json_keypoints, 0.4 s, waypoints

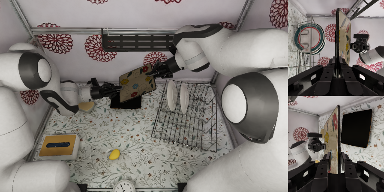R 512 -109 306, 12 75 -65, 6 -66 -75, 21. L 501 77 213, 10 -99 13, 0 13 99, 5. Camera -130 -54 903, 64 0 -77, -1 -100 0
{"right": {"points": [497.7, -199.5, 384.3, 511.1, -95.8, 321.9, 513.5, -122.8, 291.1]}, "left": {"points": [488.9, 195.4, 197.8, 500.7, 78.6, 225.8, 500.8, 75.4, 201.0]}}

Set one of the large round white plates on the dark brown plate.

{"right": {"points": [484.5, -235.5, 415.7, 500.9, -137.6, 343.5, 502.7, -176.5, 309.7]}, "left": {"points": [474.1, 228.8, 192.9, 484.3, 110.1, 210.4, 484.3, 108.8, 190.4]}}
